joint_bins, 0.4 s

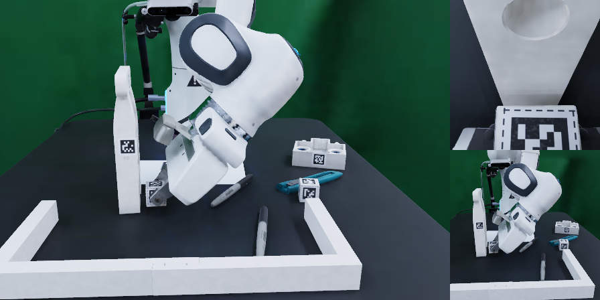R joints 31 35 -28 -134 -64 146 18, 459 -68 28, 6 -71 -70, -100 -7 -1, 29. Camera 1059 -27 279, -95 9 -30, 10 100 1

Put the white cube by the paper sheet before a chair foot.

127 128 128 128 128 128 128 77
